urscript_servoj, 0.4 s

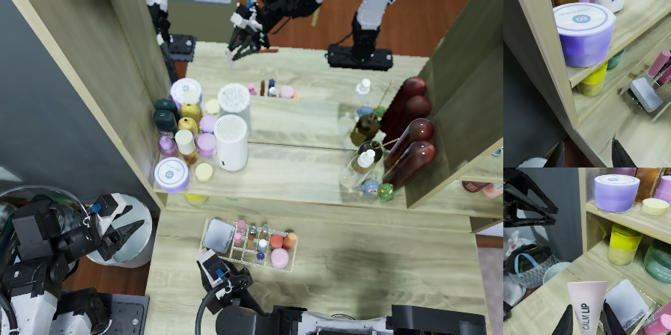R joints 88 90 33 31 43 19, 126 68 136, 69 64 -32, 67 -74 -2, 24. L joints 17 37 21 -35 51 43, 207 237 141, 62 -62 -48, -71 -71 0, 38. Camera 16 -23 896, 40 2 -92, 8 -100 1
servoj([1.5330, 1.5635, 0.5710, 0.5393, 0.7439, 0.3364]) # right
rq_move(189) # right
servoj([0.2912, 0.6381, 0.3683, -0.6121, 0.8857, 0.7477]) # left
rq_move(150) # left

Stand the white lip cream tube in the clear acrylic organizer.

servoj([1.5083, 1.7110, 0.3389, 1.0137, 0.9454, 0.2836]) # right
rq_move(208) # right
rq_move(148) # left
